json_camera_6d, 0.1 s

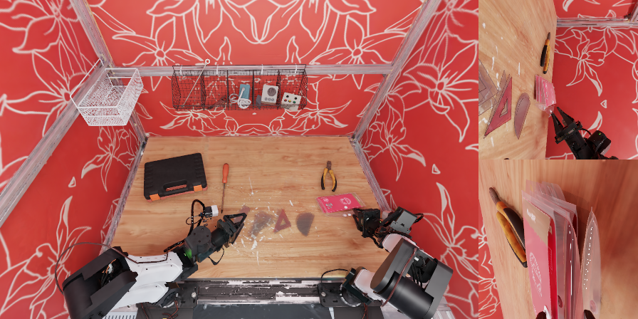R 462 213 885, -15 -22 96, 10 97 23, 24. L 8 216 788, 75 -40 53, 13 -69 -71, 59. Camera 875, -1 -64 -77
{"right": {"position": [0.462, 0.213, 0.885], "rotation": [0.984, -0.132, 0.121, 0.101, 0.967, 0.235], "gripper": 0.024}, "left": {"position": [0.008, 0.216, 0.788], "rotation": [-0.650, -0.601, 0.466, 0.134, -0.694, -0.708], "gripper": 0.059}}

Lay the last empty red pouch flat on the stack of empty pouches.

{"right": {"position": [0.457, 0.217, 0.884], "rotation": [0.979, -0.142, 0.144, 0.108, 0.969, 0.223], "gripper": 0.024}, "left": {"position": [0.008, 0.216, 0.788], "rotation": [-0.650, -0.600, 0.465, 0.135, -0.694, -0.707], "gripper": 0.060}}
